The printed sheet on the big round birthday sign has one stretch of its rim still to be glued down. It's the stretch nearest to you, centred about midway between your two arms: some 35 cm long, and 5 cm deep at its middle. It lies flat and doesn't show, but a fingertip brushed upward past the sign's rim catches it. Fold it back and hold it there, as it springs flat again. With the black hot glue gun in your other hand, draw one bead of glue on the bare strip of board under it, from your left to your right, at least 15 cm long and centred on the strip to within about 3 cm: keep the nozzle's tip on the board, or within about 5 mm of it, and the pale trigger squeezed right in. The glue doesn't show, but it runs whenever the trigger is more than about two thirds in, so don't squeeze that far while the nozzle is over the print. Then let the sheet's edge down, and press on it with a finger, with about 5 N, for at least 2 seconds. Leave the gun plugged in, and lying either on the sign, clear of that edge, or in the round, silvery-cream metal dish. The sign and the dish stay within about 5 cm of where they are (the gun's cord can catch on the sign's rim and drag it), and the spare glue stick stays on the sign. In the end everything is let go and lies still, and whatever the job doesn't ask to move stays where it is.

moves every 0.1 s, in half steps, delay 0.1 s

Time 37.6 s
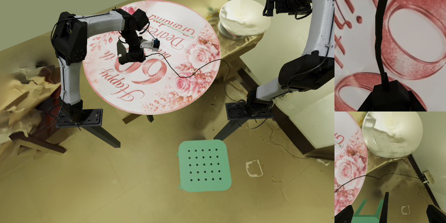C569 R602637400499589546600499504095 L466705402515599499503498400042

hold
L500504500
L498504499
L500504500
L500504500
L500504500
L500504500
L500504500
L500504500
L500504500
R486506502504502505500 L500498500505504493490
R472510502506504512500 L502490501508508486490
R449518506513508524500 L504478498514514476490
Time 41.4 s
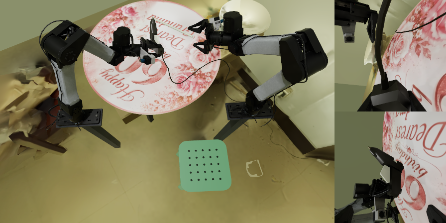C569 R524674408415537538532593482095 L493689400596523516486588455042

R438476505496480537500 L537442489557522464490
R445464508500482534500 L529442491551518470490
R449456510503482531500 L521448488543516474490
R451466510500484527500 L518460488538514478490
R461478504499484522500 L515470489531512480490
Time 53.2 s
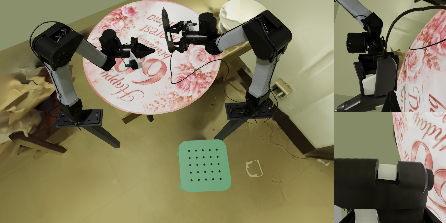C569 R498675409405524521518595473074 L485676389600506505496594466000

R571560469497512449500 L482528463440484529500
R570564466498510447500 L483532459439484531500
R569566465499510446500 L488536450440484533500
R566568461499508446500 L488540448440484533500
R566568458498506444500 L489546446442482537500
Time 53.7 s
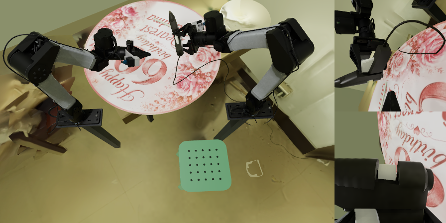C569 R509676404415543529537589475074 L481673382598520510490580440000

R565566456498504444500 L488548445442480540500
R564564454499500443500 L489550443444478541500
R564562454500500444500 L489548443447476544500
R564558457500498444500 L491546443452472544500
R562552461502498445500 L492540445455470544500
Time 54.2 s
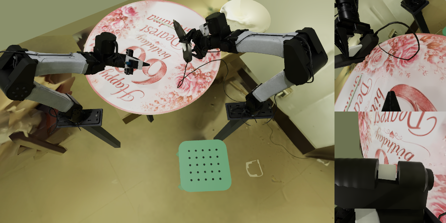C569 R518679396428562531558578477074 L480676369591540509483556419000

R561546462504496446500 L495534448461468546500
R560540464506494446500 L496532451465466546500
R557532467508494447500 L495534448469464547500
R557530467508494447500 L494536447474462548500
R558528470508494447500 L495536448480460549500
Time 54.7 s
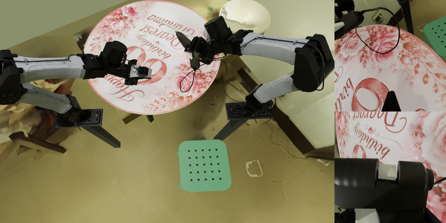C569 R526682389444577532577562484074 L481680355577563509484532407000

R561530469506492446500 L497534449484458550500
R562530470506492446500 L500542451492454550500
R563528469506492446500 L498554450496452551500
R563526469508492447500 L497562452504452549500
R563524469509490445500 L499558456513452548500
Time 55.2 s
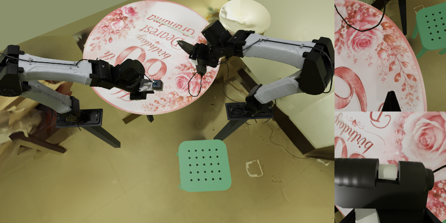C569 R532684382461586533590544493074 L485685340556582515495521402000

R565524470509490445500 L502556462522454542500
R567522471510490444500 L505556465527456538500
R567522474510490444500 L505560472536460533500
R568518477509490445500 L505558479539464528500
R561516487508494454500 L499542494535472520500
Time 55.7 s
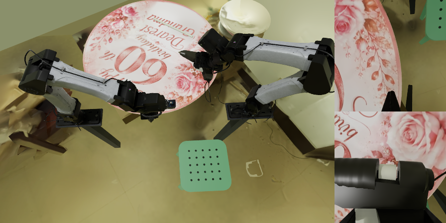C569 R538686375477591536597523504074 L489697327531590532509530405000

R559514490507496459500 L499534502534478514500
R553512491508496461500 L501526506532482510500
R550512491506496463500 L506526502532486510500
R546512493505498465500 L503528500529490511500
R544510497506498467500 L498522503526494511500
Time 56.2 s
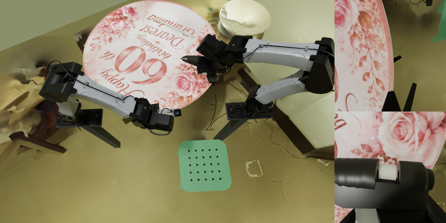C569 R542687372486592538599511509074 L491704324522586546518543412000

R543510498506500470500 L497518508525496510500
R542510500506500470500 L498516506523496509500
R542510500505500469500 L499518504525498510500
R543510498505500469500 L499520502525498510500
R543510498505500469500 L498520503525498510500
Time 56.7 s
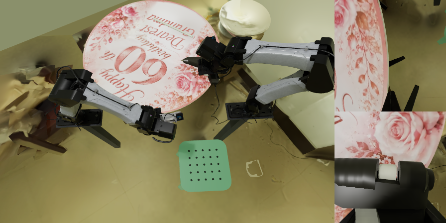C569 R543687371490592539599506511074 L493707323520582553521549415000

R540512499505500472500 L495514507522500511500
R538510502504500473500 L493508510518500510500
R537510504503502475500 L492504511516502509500
R537510504503502475500 L493504510515502510500
R537510504503502475500 L493504510515502510500
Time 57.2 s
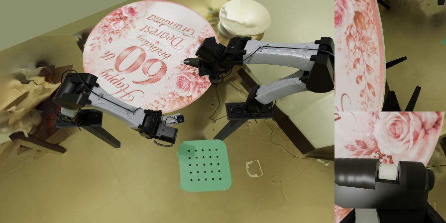C569 R544687370492591540599504512074 L493708322519581556522552417000

R532510503503502478500 L491504509515502510500
R526510501503500482500 L491506509513502509500
R517506500501500488500 L491504506510502507500
R510504500499500494500 L495502504505502503500
R503504500
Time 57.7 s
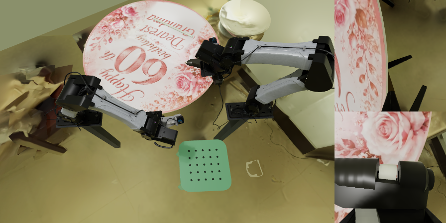C569 R548688371500591541599494512074 L492709323517578560519558421000

R500502500
hold
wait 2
L503512500
L507524500
L504534505
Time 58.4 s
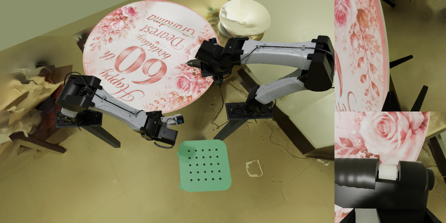C569 R549688371502591541599493512073 L492709323517577561519558421000

L500540510
L497532518
L495524521
L494518525
L493512527
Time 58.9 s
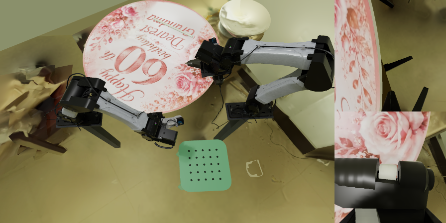C569 R549688371502591541599493512073 L493713324518577561518558421000

L494508523
L496502517
L496494512
L496488512
L496480512
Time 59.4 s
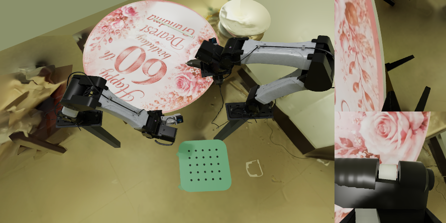C569 R549688371501591541599493512073 L492715327517577561517559421000

L496474512
L496464517
L494454523
L493456527489498495500
L489466529482498495500
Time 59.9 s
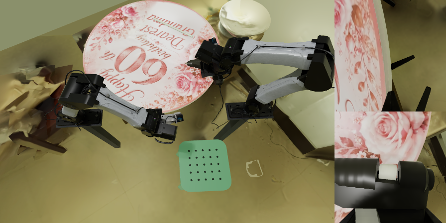C569 R548688371501591540599494512073 L492712328517577561517559421000

L485476531467498494500
L486482527454500492500
L492484521446502489500
L498484513442504486500
L499488504439506486500
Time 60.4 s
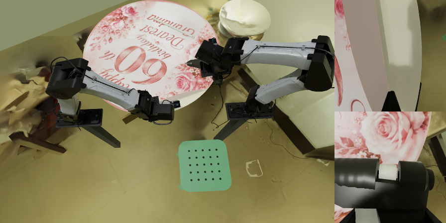C569 R548688371501591540599494512073 L489708336516587546522542412000

L499490502437506485500
L498492499437508485500
L500490497438508483500
L497492498440508485500
L496492499440506485500
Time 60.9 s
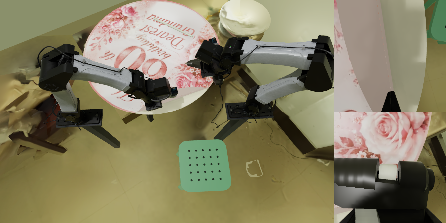C569 R548688371501591540599494512073 L488707340522597513525507403000

L494492498440506485500
L495490494439506482500
L495492487437508482500
L495496482435510484500
L497498480435510484500
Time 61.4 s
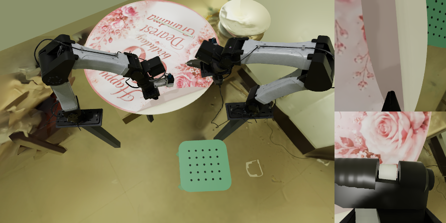C569 R548688371501591540599494512073 L486706344529594483527475407000

L499494480434510483500
L504486481435508481500
L505482482435508478500
L504480481443506480500
L504480481451506480500
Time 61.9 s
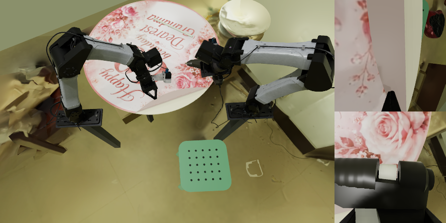C569 R548688371501591540599494512073 L485709345534581453525444421000

L505480482465506483500
L505480482473504486500
L505480482481504489500
L506482485484502488500
L506484487487500491500
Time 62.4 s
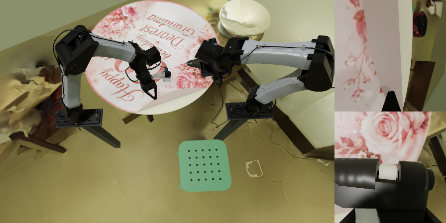C569 R548688371501591540599494512073 L485708345536573442521433429000

L505486489487500491500
L504488491489500492500
L502492494492500494500
L501496498495500497500
hold
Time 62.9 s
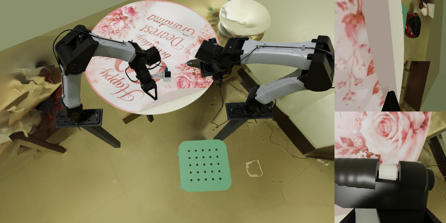C569 R548688371501591540599494512073 L486706343539569438518429432000

hold
hold
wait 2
R499500484501498498500
R495502469501496498500
R492506445501492498500
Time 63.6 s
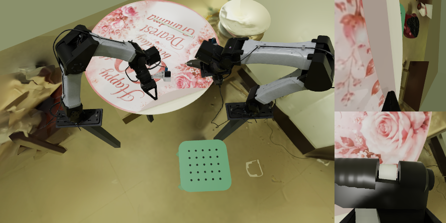C569 R548688370500591540599494513073 L486706343539568438518428433000

R494508432501494496500
R495516423502496494500
R499522426503498492500
R495528431504500491500
R493534437504502488500
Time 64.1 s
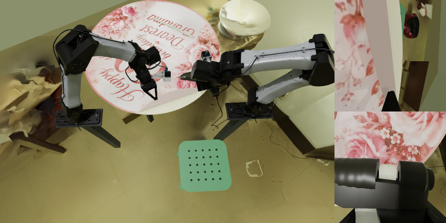C569 R540688354492592539596497526073 L486706343539568438518428433000

R487536442505502489500
R476532447506502492500
R463528452508502496500
R455530456507500497500
R449532462508500499500
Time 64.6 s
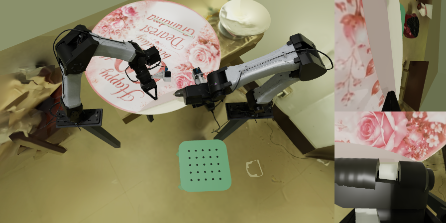C569 R534695339494593538594493533073 L486706343539568438518428433000

R451534468508498499500
R467526484508500499500
R473522493508500499500
R477520498508500496500
R477522498509500494500
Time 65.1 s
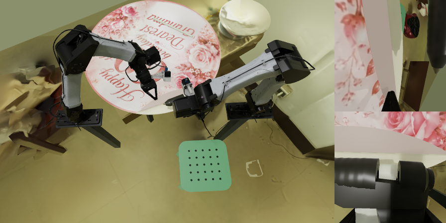C569 R524700332492593537593494536073 L486706343539568438518428433000

R481522499509498494500
R492518501509500494500
R497514505509500494500
R497514508509500494500
R497516508509498494500
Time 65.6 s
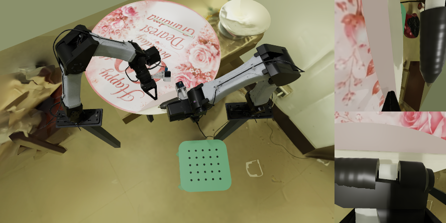C569 R518702330491592537593495538073 L486706343539568438518428432000

R499516509510498492500
R499516509510498492500
R500514510510498492500
R505512511510498492500
R511510512509498491500
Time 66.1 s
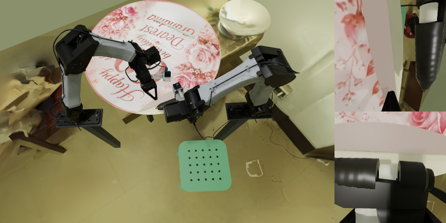C569 R515704329490592537592495538073 L486706343539568438518428432000

R514508512509498491500
R514508512509498491500
R514508512509500491500
R514508512509500491500
R513506509507500493500
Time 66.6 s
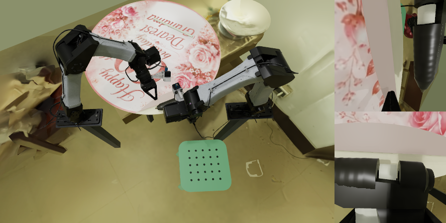C569 R515704330491592538592494538073 L486706343539568438518428432000

R511502505505500496500
R508500503
R506500502
R506500502
R504500501
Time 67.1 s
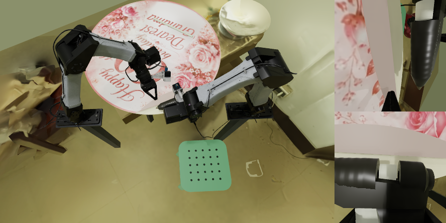C569 R516705331492591541592491538073 L486706343539568438518428432000

R504502501
hold
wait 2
R503504500506498495490
R502506501511496491490
R499508502524494483481
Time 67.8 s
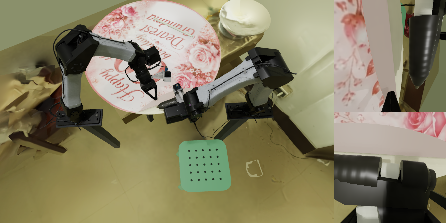C569 R517705331493591542592489539070 L486706343539568438518428432000

R495508504532492479483
R489498505539490479484
R495490511542490478484
R498480516547490479490
R502476518549490478490
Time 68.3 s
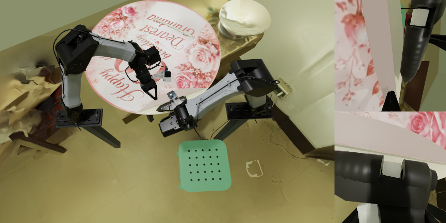C569 R515707330500582558586470542069 L486706343539568438518428432000

R503474520551488477490
R505472521551486477490
R504468522551484477490
R504466525552482475490
R502468528553480481490
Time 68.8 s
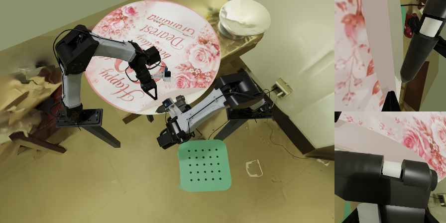C569 R514706331502564577577450539069 L486706343539568438518428432000

R504470530553476484490
R505474528547478489490
R506480526540480492490
R508486523530486492490
R507488517522492493490
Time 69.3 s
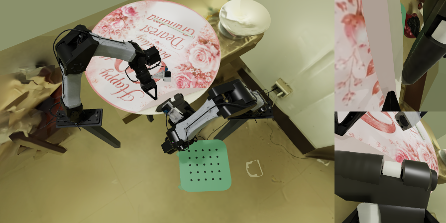C569 R514703334494544590570438535069 L486706343539568438518428432000

R505490513515496493490
R508490510513496492490
R509492509511498491490
R510494510511498491490
R509496509509498491490
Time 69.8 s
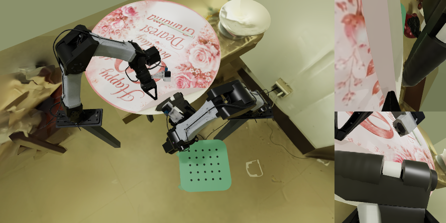C569 R514702335492540591569436534069 L486706343539568438518428432000

R507496505506500495490
R505496503
R503498502
hold
hold
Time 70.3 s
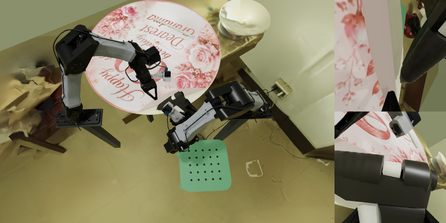C569 R515702336493536593567433531069 L486706343539568438518428432000

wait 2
R498508496
R499514494
R501518496
R503518495497498500490
R508514499
